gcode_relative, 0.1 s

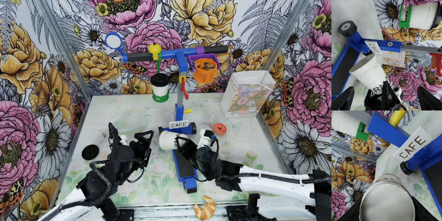R 250 -12 211, 83 46 -30, 1 -55 -84, 65. L 222 125 267, 81 -49 -32, 28 -16 95, 94. Camera -109 72 860, 64 -2 -77, -3 -100 0

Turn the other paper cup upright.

T1 G91 G1 X-0.8 Y5.8 Z-0.5 A2.9 B-0.4 C0.5 S62.9
T2 G91 G1 X0.4 Y0.6 Z0.8 A-0.1 B-0.3 C0.0 S93.8
